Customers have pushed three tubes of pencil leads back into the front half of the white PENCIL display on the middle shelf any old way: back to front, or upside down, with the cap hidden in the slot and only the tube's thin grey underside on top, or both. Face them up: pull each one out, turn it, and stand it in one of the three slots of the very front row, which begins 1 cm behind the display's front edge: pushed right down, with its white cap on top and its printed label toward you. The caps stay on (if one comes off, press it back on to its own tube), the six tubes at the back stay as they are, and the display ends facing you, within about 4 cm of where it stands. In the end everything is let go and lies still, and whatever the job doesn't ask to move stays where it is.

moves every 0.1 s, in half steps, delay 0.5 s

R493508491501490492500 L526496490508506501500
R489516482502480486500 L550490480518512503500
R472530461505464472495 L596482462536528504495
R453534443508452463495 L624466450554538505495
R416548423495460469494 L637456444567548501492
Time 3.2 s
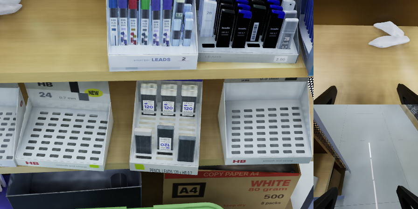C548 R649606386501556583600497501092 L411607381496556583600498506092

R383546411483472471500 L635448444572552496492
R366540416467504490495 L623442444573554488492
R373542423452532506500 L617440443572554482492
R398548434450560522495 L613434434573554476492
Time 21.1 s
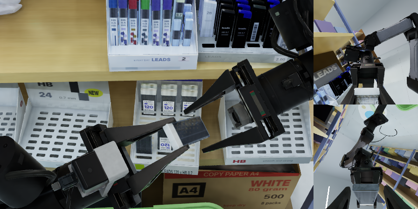C548 R514608335411539474543547423053 L508595324588461528545547424032

R539484509506502499500
R544474503513500498500
R554478493536500490500 L504510513489492504500
R563490486556502481500 L508524526478484510500
R567508489574500472507 L520550550456466521500
R570518494585498466507 L528570572436452528500
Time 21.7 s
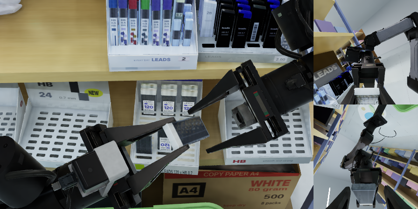C548 R516609336412540476542546422053 L508595324588461528545547424032

R565528509588492460507 L532594587426438532500
R561536521589488454500 L526614596423428535500
R560538531592484451500 L518630596427418534500
R561536535592482451500 L510636593432412531500
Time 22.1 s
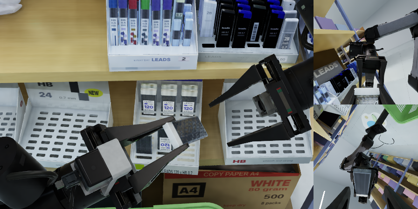C548 R524607337413547484543556429055 L509596326587464533547545424032

R552532537581484455500 L499640589443410525500
R547530536566488461500 L487638587452410520500
R531520530545492473500 L475634587464410518500
R518510527529496483500 L467626584473412516500
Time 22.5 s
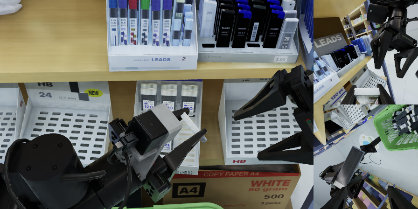C548 R533612336423563503556571457063 L515604337577491563563527427032

R508502522520498489500 L462618577481420515500
R505496519515500494500 L457612574487426514500
R503494517513500496500 L452590569496446513500
R501494516513500498500 L450568565502464513500
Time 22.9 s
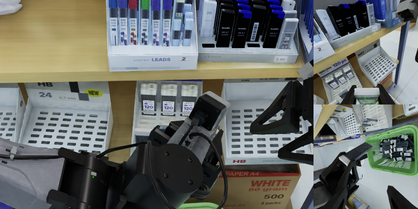C548 R540616338434572521571569488063 L522621348547521586585516449032

R502494514511502498500 L454536543506478513500
R500494512508502499500 L465522524506486511500
R498494510506502501500 L474522510506492513500
R497494506 L477522506506492515500
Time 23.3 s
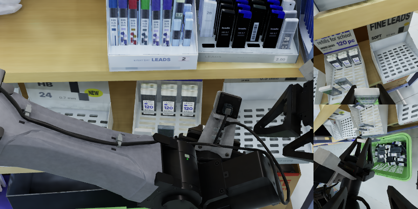C548 R542617339437574524575566493063 L524638360514535593597514480032

R498494502 L477522506506494515500
R498496500 L477522506506494515500
L479518506506494515500
L481514505504496513500
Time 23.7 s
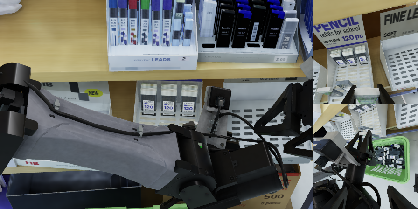C548 R542617340439574526576565495063 L521642366505537593599513489032

L485510504503496509500
L489504502
L495500503
hold
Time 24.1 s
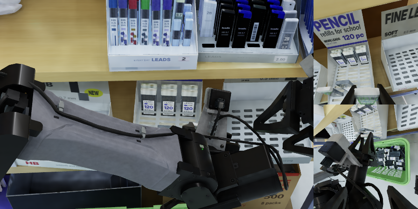C548 R542617341438574528576565496063 L520643366504536593599515491032

hold
hold
hold
hold
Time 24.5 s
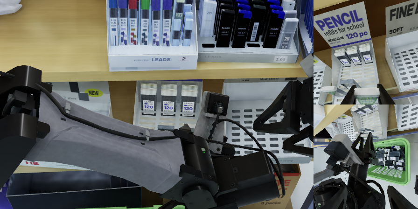C548 R542617341438574528576565496063 L518645367500534594598519493032

L502508500
L502516500500500498500
L504518503
L505518505
L509510508501500494500
L510506510501500492500
L513504508501502492500
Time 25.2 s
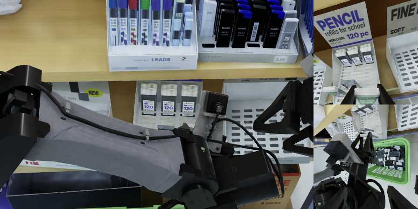C548 R542617341438574528576565496063 L518645367500534594598520493032

L513506508501502494500
L513506508
L511508508
L513508506
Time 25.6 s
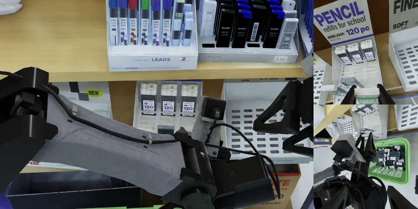C548 R542617341438574528576565495063 L517648367498535594597521494032

L518510503
L522506500
L527504498
L525508498
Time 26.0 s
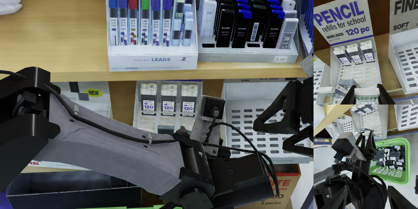C548 R542617341438574528576565495063 L517649369499534594598520494032

L521514497497504495500
L519514497495504495500
L519512497495504495500
L519512497495504495500
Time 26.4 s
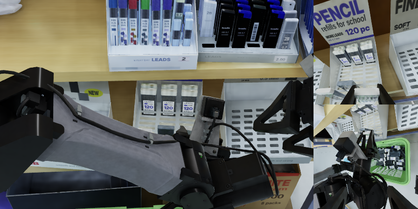C548 R542617341438574528576565495063 L517650369498533594598520495032

L519512497495504495500
L519512497495504495500
L519512497495504495500
L517512497495504495500
L517512497495504495500
L515512496495502493500
L511510496493502495500
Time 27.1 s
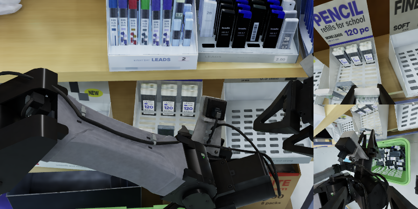C548 R542617341438574528576565496063 L518650370498532595598521495032

L507510495495502495500
L503508494494502497500
L501508496
L498508498
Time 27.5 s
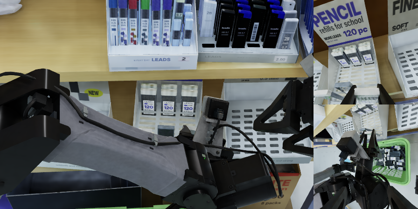C548 R542617341438574528576565496063 L519650370498531595598521495032

L498506498
L499506496
L499506496
L498506498
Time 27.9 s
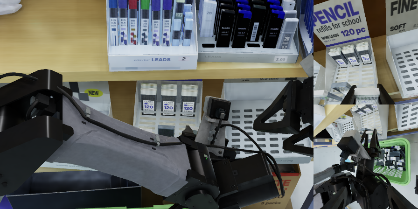C548 R542617341438574528576565496063 L520650370499532595598520495032

L496504499
L491488503508498503500
L491486503508498503500
L491488503508498503500
L491488505508498503500
L491488503508498503500
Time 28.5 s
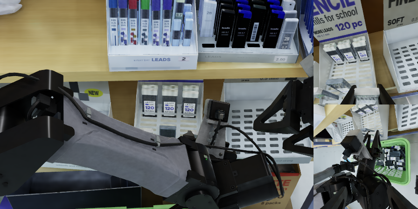C548 R542617341438574528576565496063 L521653369501537593598517492032

L493488503505498505500
L493488503505498505500
L495488503
L491492503505498497500
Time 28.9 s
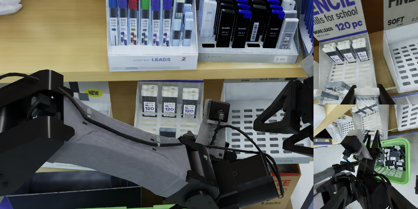C548 R542617341438574528576565496063 L521653369501537593598517492032

L489494502504498489500
L486498502503498482500
L486502502502498478500
L490502500500498476500
L494502501499500471500
L498506502498500475500
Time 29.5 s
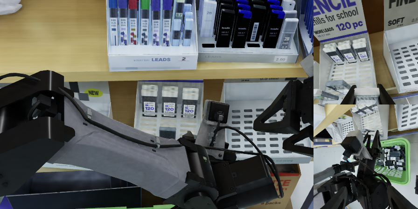C548 R542617341438574528576565496063 L520653369501535594598516493032

L504506503498500477500
L510500504497500481500
L512500502497500483500
L512500502494502485518
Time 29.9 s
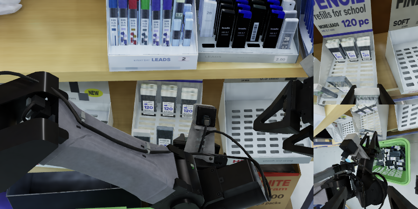C548 R542617341438574528576565496063 L517655369503533594599510494032

L512500502494502487518
L512498502494502487512
L515492505496500485500
L513490504498500487500
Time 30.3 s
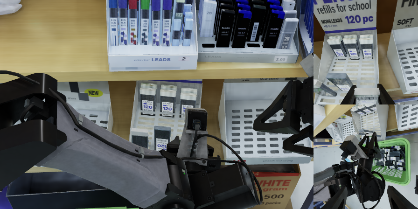C548 R542617341438574528576565496063 L516656369503532595600506495032

L510490504498500489500
L508488503499500492500
L506488501
L506488501
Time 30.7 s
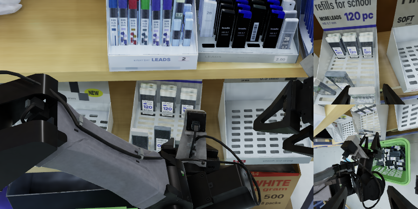C548 R542617341438574528576565496063 L516657368504533594600505494049

L504488501
L504488501
L504490501
L504492501
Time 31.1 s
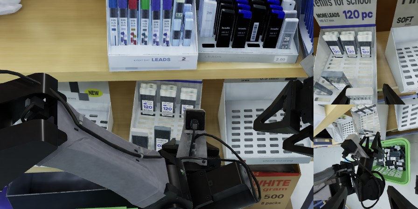C548 R542617341438574528576565496063 L516657369505534594600501494049

L502496500
hold
hold
hold
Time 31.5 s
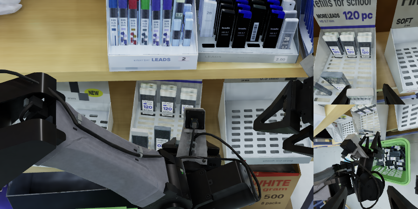C548 R542617341438574528576565496063 L517657369506534594600500494049

L494500499
L489500496
L488500490
L487502483
L486508477
L484512473501500508500
L482510460500500510500
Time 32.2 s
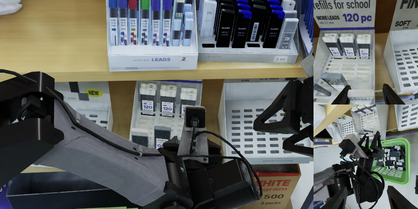C548 R542617341438574528576565496063 L517656369506534594600499494049

L482506450500500510500
L464508459507500509500
L448510473511500508500
L421520488517500509495
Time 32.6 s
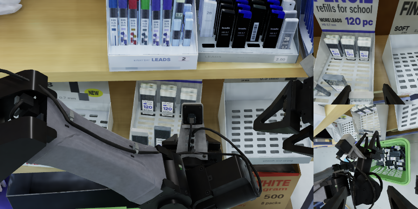C548 R542617341438574528576565496063 L517654368507534594600495495049

L411528497519500509495
L415526502521502506492
L422522505522504504494
L431516511522504502500
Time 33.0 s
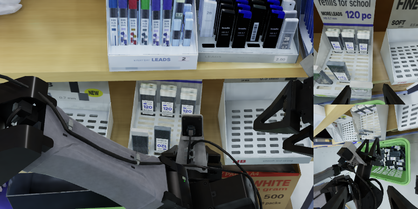C548 R542617341438574528576565496063 L515655362508535593600495493049

L438512516522504500500
L463504528518502499500
L481496537514500498500
L500490526510500500500
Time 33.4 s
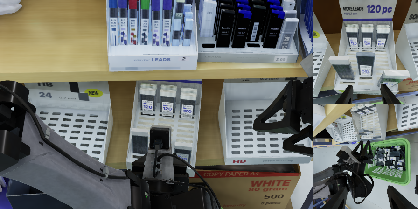C548 R542617341438574528576565496063 L502660362508530595600498492042

L500502512505502505500
L494518499502504513500
L490526496500502514500
L489530496499502516500
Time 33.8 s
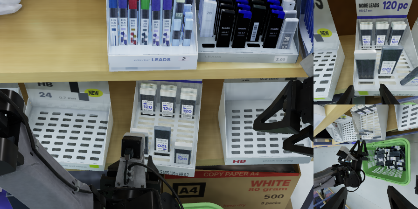C548 R542617341438574528576565496063 L493663364510523597599498490040

L486532498499502516500
L487528496500502514500
L492516497499500508500
L498504500
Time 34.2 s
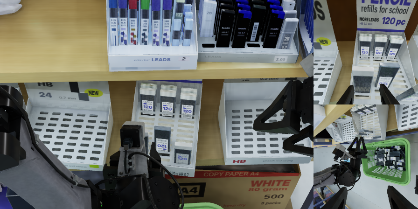C548 R542617341438574528576565496063 L495659367511518598599492490040

hold
hold
L501504504
L501506508500502500500
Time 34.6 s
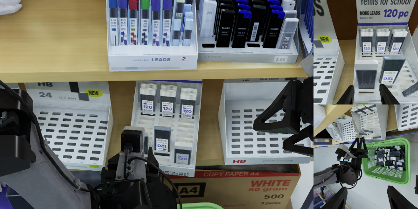C548 R542617341438574528576565496063 L493662367510519598599498490040

L502506513
L503504517
L503502519
L503500519
L505500517
L505500517
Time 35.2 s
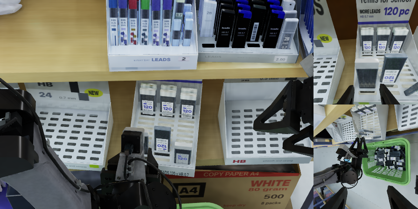C548 R542617341438574528576565496063 L493663367510519598599499490040

L505502517
L507502517
L506500513
L507498507
